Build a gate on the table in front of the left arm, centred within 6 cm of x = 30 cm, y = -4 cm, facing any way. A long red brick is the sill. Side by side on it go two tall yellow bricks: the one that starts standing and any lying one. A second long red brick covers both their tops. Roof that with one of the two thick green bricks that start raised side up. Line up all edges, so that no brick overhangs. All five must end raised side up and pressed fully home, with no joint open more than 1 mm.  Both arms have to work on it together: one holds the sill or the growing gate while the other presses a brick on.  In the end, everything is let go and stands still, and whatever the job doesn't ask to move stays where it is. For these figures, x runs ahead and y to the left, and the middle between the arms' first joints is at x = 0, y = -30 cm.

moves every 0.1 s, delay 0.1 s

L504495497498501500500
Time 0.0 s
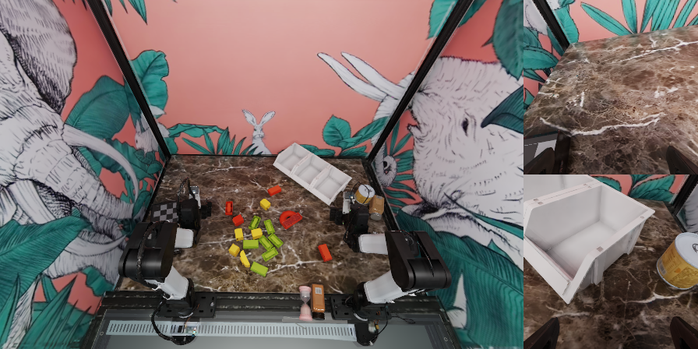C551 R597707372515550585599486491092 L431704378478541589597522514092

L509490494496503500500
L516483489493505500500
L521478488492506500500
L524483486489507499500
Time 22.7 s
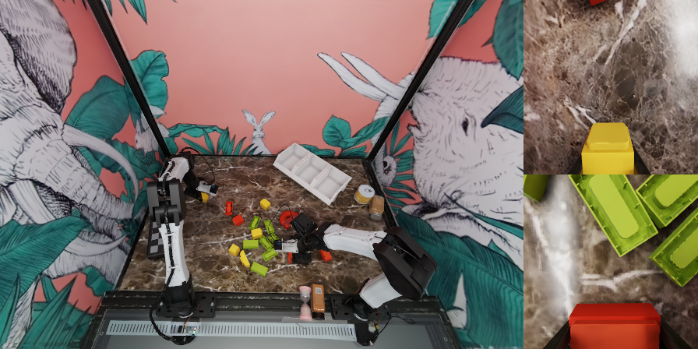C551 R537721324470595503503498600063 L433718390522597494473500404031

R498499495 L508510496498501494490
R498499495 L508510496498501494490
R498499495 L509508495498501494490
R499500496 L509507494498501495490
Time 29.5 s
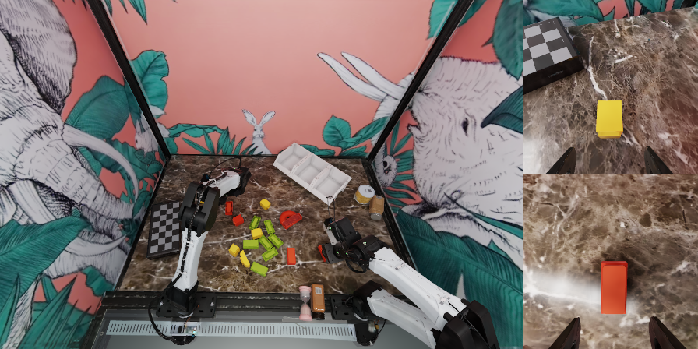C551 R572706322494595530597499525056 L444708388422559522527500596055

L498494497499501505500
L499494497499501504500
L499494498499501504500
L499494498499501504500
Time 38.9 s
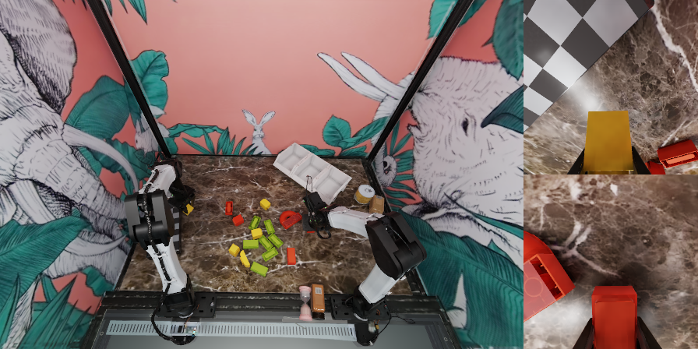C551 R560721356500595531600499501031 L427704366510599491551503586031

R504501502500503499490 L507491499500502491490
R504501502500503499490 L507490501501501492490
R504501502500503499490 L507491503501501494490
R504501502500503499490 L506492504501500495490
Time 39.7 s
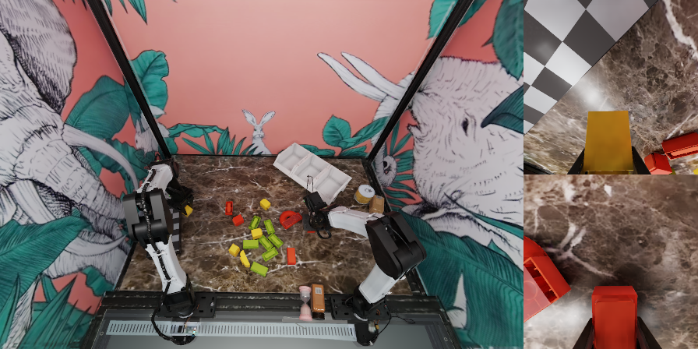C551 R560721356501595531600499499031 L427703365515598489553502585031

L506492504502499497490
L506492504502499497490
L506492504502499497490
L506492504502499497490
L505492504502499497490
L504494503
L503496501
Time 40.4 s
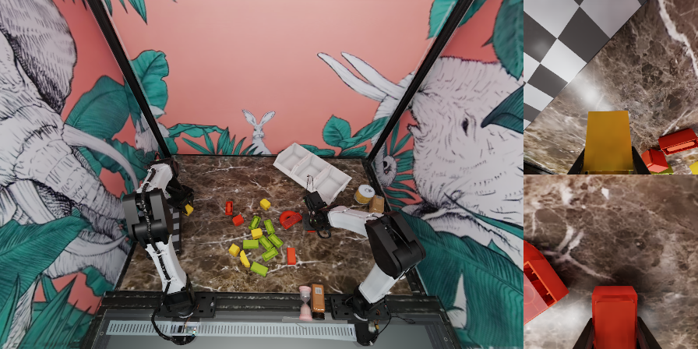C551 R561721357502595531600499498031 L427702365517598490552500585031

L502497500
L501497500
L501497500
L501497500
L501497500
L501497500
L501497500
L501497501
L500498501
L500498501
L500498501
R500500499500500499526 L500498501
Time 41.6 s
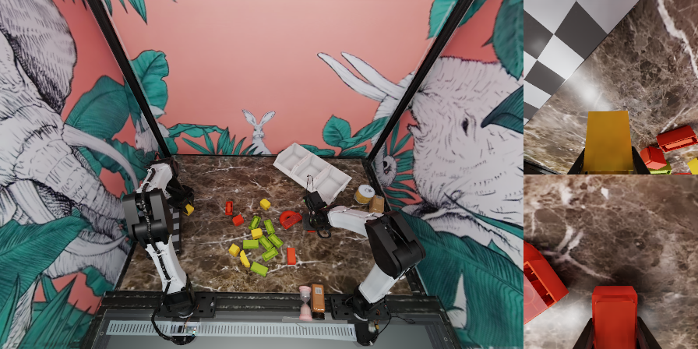C551 R561721357502595531600499498031 L428702365518598490552499585031

R500500500500500500526 L500498501
R500500500500500500523 L500498501
R498499501 L500498501
R498499502 L500498501
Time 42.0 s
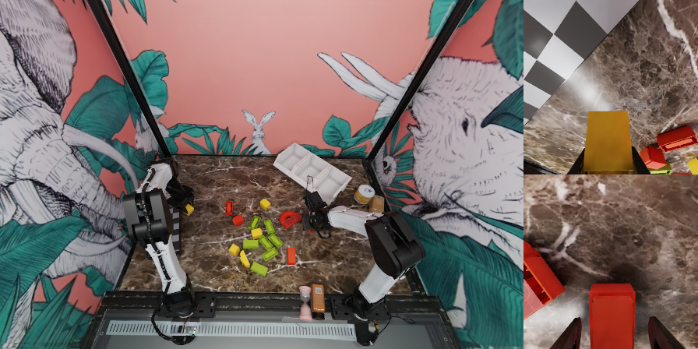C551 R561721356503595530600498498055 L428702365518598490552499585031

R498499502 L500498501
R498499502 L500498501
R498499502 L500498501
R498499502 L500498500
R498499502
R498489501
R498479500
R498466498505499501500
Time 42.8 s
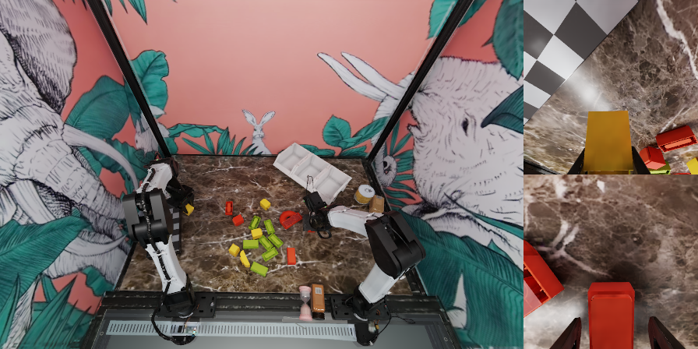C551 R561721355503596529600497498055 L428702366518598490552499585031

R497456498508499501500
R498456496515500501500
R497463495519500501500
R498474490523500500500
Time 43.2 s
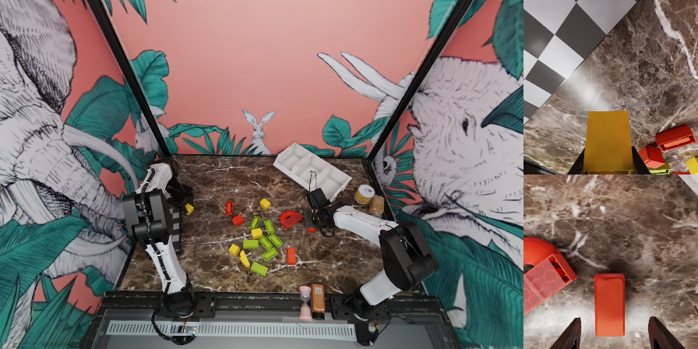C551 R561710355503593537600498498055 L428701366518598491552499585031

R500480489525500500500
R499483492528501501500
R497483496530501502500
R496486500528502503500
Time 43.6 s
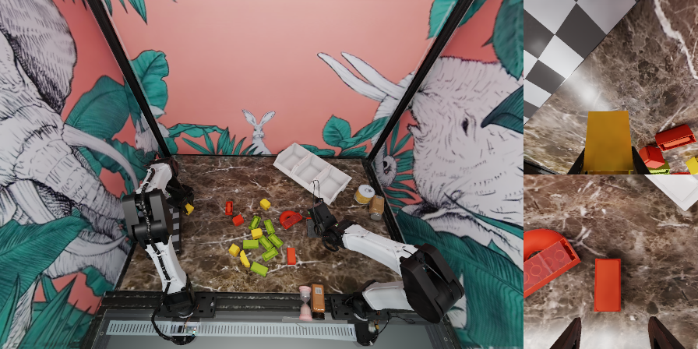C551 R562707348504584555600495500055 L428701366518598491552499585031

R496488503526502503500
R496490507523502504500
R496491508520502504500
R495490508517502505500
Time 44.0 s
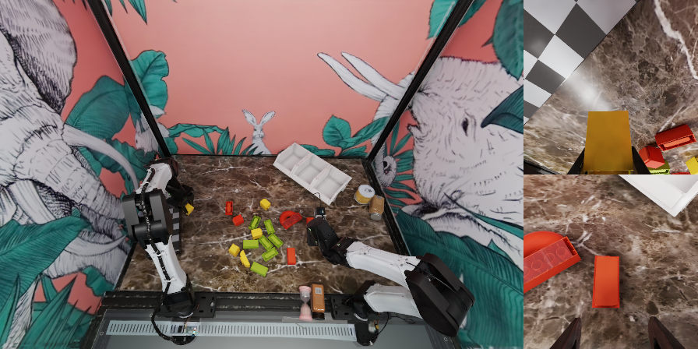C551 R562710345505572569600494499055 L428701366518598491552499585031

R494491508514501505500
R494495506512501504500
R496497505509500503500
R496499503508500503500
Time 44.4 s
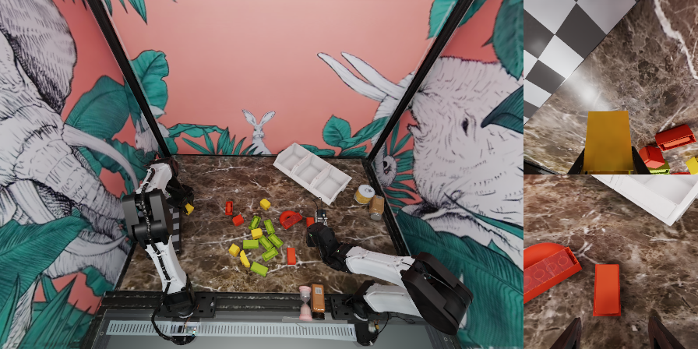C551 R562710347505565576600495497055 L428701366518598491552499585031

R496497503508500503500
R496496503506499502500
R496495502505499502500
R496494502505499502500
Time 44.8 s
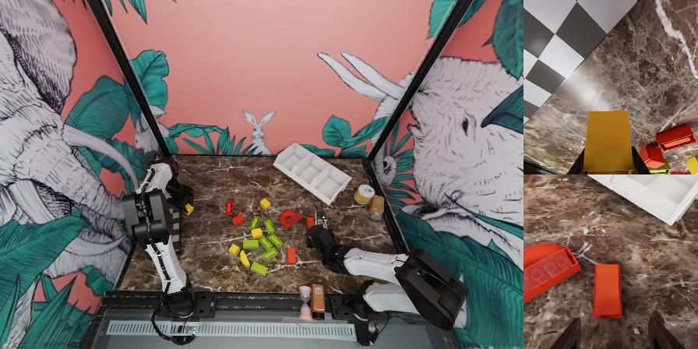C551 R562711347505563578600496497055 L428701366518598490552499585031

R497495501504499501500
R497496501503499501500
R498497500503499501500
R497497500503499501500
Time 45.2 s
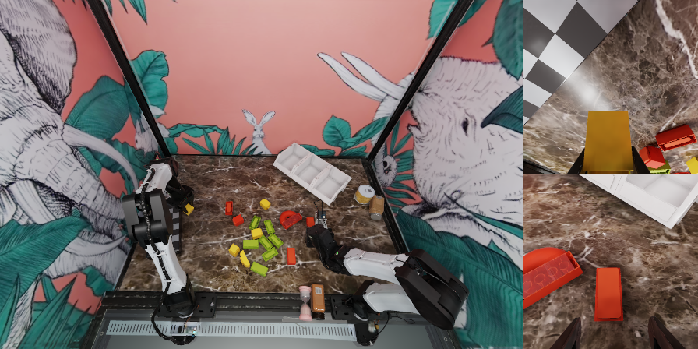C551 R562710347505561579600497496055 L428701365518598490552499585031

R497497500503499501500
R498497500
R498497500
R498497499
R498497499
R498498500
R498497500
R497502502
R496507503
R496513506
R496513508503499501500
R495506508504498502500
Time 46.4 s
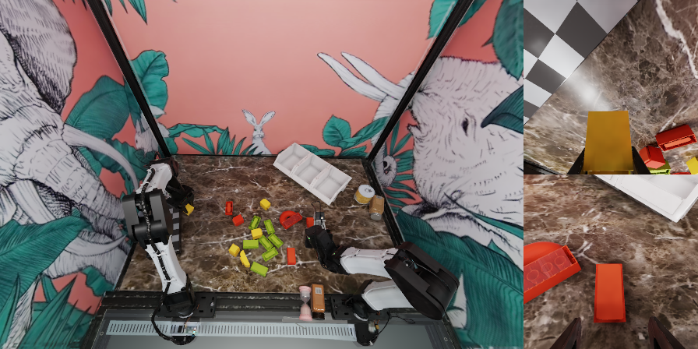C551 R561715348506563578600496496055 L428701365518598490552499585031

R495502509505498503500
R495501508505498503500
R495503506504498503500
R495503505503497502500
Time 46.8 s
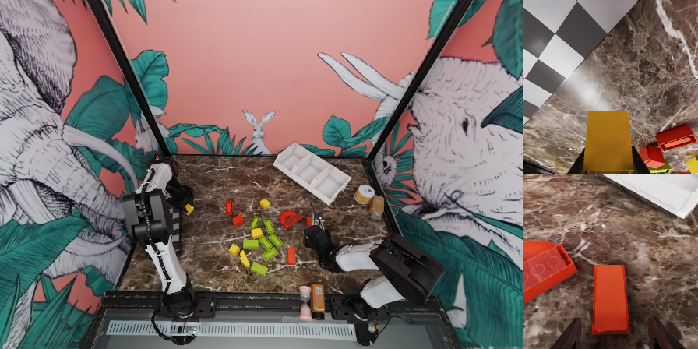C551 R561718350506562578600496495055 L428701365518598490552499585031

R495502505503497503500
R495501505503497502500
R495501504503497502500
R496501504503497502500
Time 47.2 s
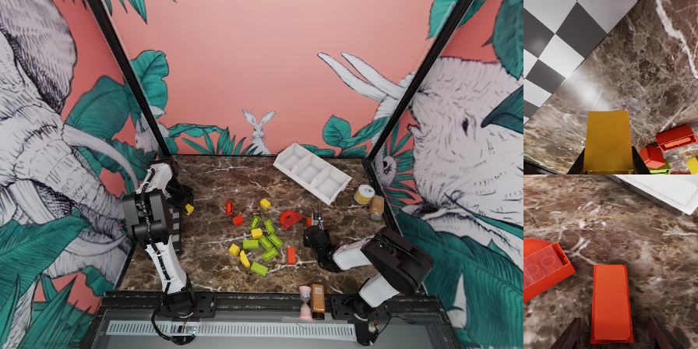C551 R561720351506562579600496496055 L428701365518598490552499585031

R496500504503498502500
R496500503502498502500
R496498502502498502500
R496497501503497502500
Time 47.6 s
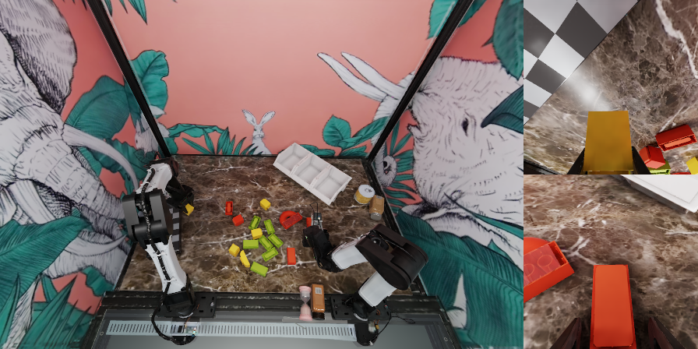C551 R561722352506561579600496496055 L428701365518598490552499585031

R496497501502498502500
R496497501502498502500
R497498500502498501500
R497498500502498501500
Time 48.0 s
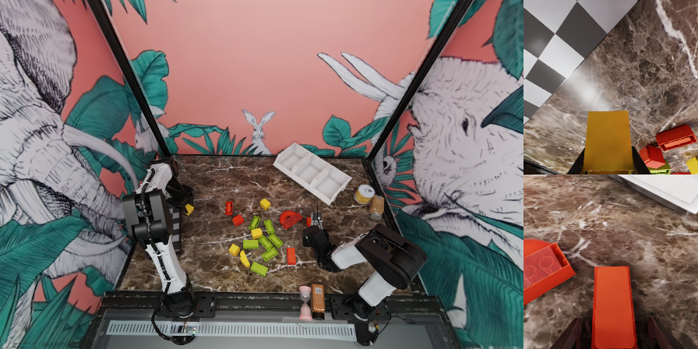C551 R561721352505561579600497496055 L428701365518598490552499585031

R497497500502498501500
R497497500502498502500
R497497500502498502500
R497497500502498501500
R497497500502498501500
R497497500502498501500
R497497500502498501500
R497497500502498501460
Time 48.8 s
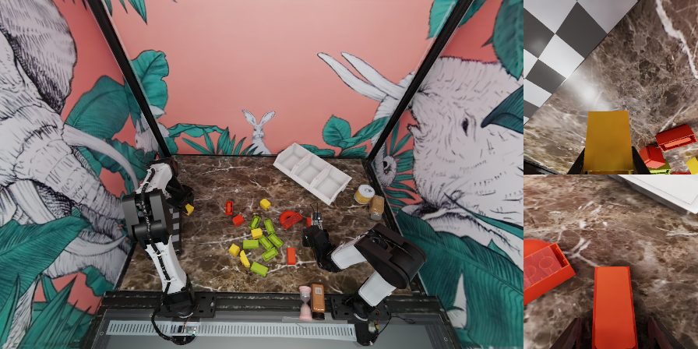C551 R561722352505561579600497496055 L428701365518598490552499585031

R497497500502498501460
R498498500501498501465
R498499500501498501471
R498498500500498501471
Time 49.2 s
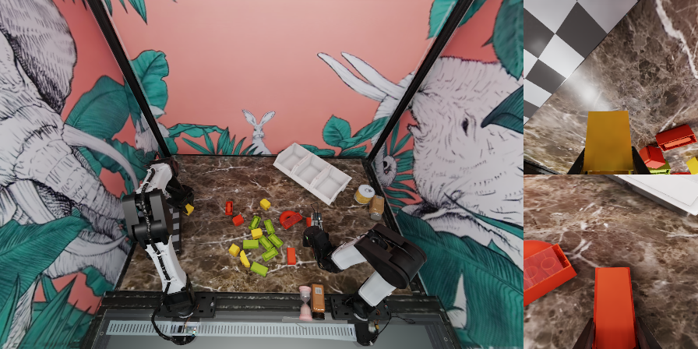C551 R561721352505560580600497496031 L428701365518598490552499585031

R498498500501499501471
hold
hold
R499488500
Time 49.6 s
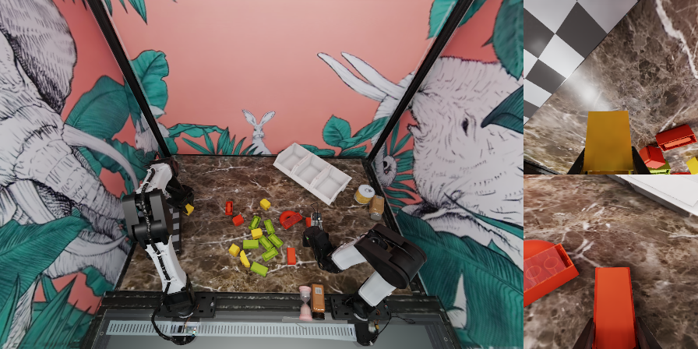C551 R560721352504560580600498497031 L428701365518598490552499585031

R499478500
R498464501
R497456503500499500490
R488456507498495499490
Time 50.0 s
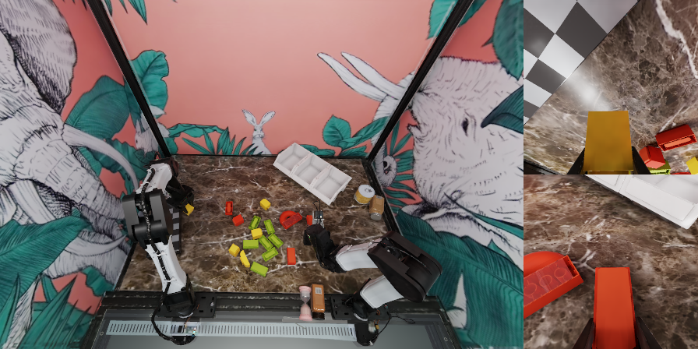C551 R560714353503558581600500497031 L428701365518598490552499585031

R482461508496492497490
R472474508495488496490
R465482507495486496490
R461487506496485497490
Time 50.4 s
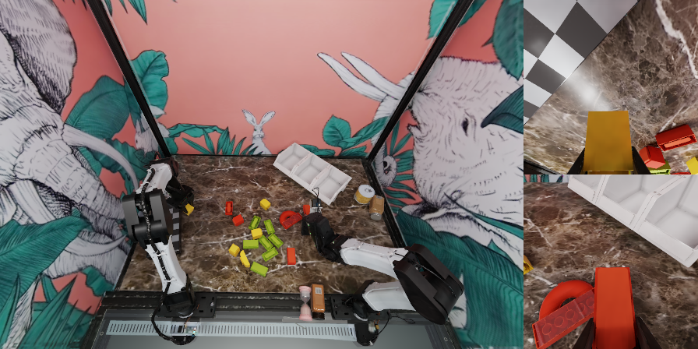C551 R553700358496557582600500505031 L428701365518598490552499585031

R456492506496485497490
R454495505497485498490
R451495505498485499490
R463495503499489499490
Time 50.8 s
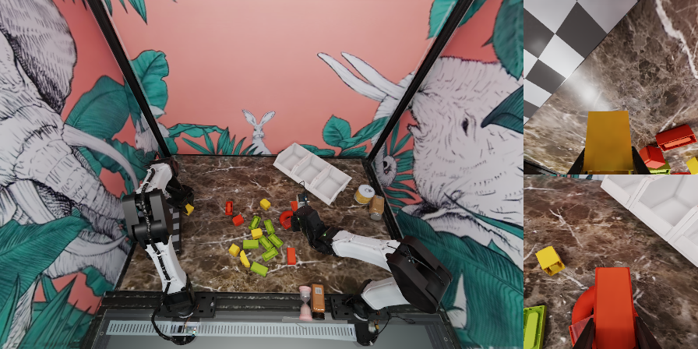C551 R541698360487560579598498518031 L428701365518598490552499585031

R463495502500489500490
R460495502500488500490
R452496502500486500490
R460494503500489501490
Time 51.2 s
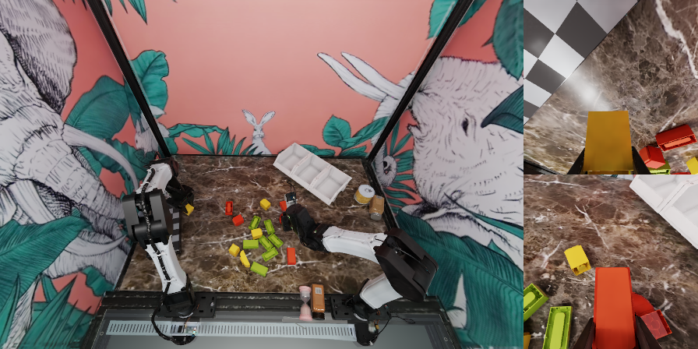C551 R529699361478561576595497530031 L428701365518598490552499585031

R459493501501489502490
R457493501501488502490
R449495500501486502490
R458494500501489502490
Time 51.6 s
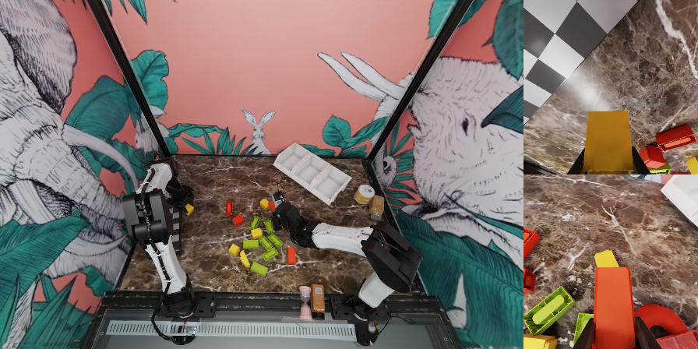C551 R517700362470562573591497540031 L428701365518598490552499585031

R458494499501489502490
R456494498501488502490
R449496498501487502490
R458497497501489502490
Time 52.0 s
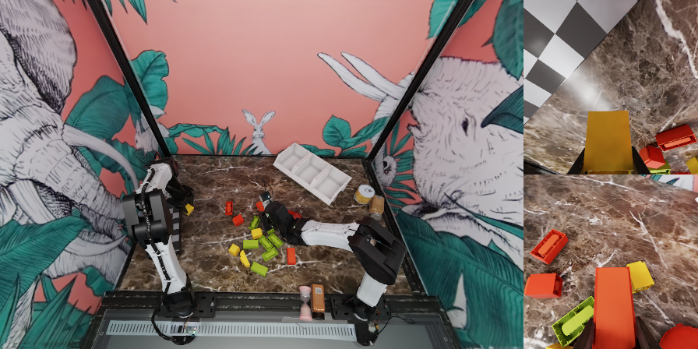C551 R505700362462562569587497550031 L428701365518598490552499585031

R459499495500489502490
R457500495500488502490
R450500494501486502490
R459499494501488502490
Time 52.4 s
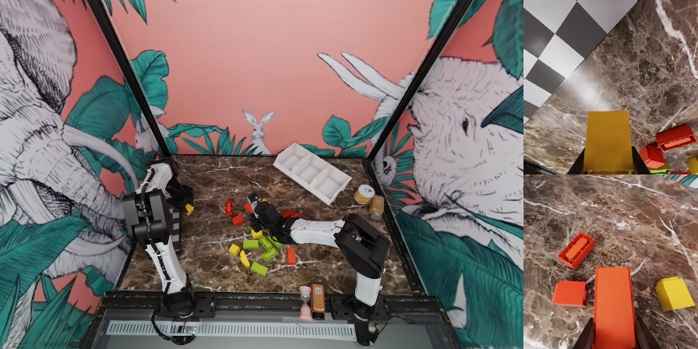C551 R493703361455562564581498559031 L428701365518598490552499585031

R459500492501488502490
R457501492500488502490
R450503491500486502490
R461502491500488501490
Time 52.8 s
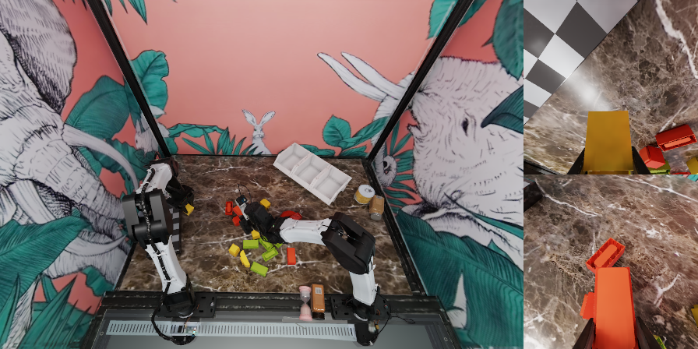C551 R481705360448562559574498567031 L428701365518598490552499585031

R463505487500488501490
R462507486500488500490
R461507487500488501490
R462509484500488500490
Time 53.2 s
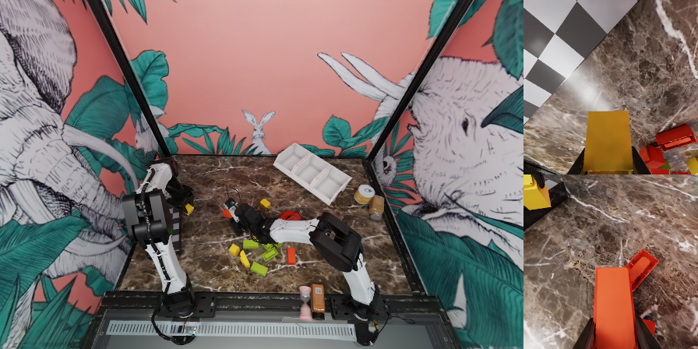C551 R472707358443561555568498573031 L428701365518598490552499585031

R467509484499489500490
R473506487499491500490
R477506487499491500490
R480506488499492500490
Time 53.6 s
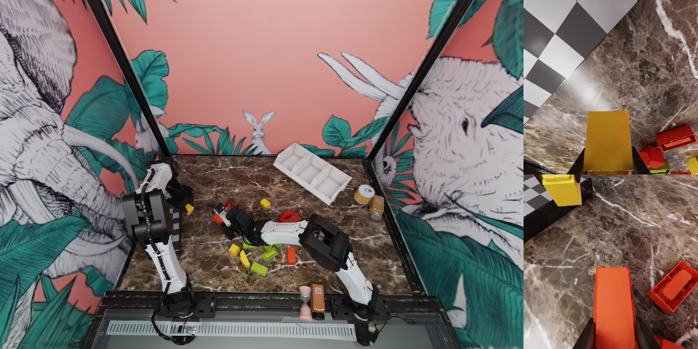C551 R464710355438562549561498579031 L428701365518598490552499585031

R481506488500493500490
R485504490500494500490
R487503490500495501490
R488501492499495501490
